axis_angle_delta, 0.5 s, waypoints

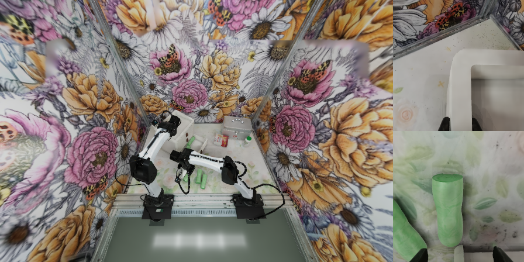R 177 121 95, 3 4 -100, 50 86 5, 62. L 387 306 261, 44 59 -68, 85 -51 11, 17. Camera -128 55 901, 65 -1 -76, -1 -100 1

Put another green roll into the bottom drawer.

right position: -0.8 -1.1 -0.6; rotation: -0.85 0.52 0.10 3.5; gripper: 6.3
left position: 0.0 0.0 0.0; rotation: 0.79 -0.46 0.41 0.1; gripper: 0.3
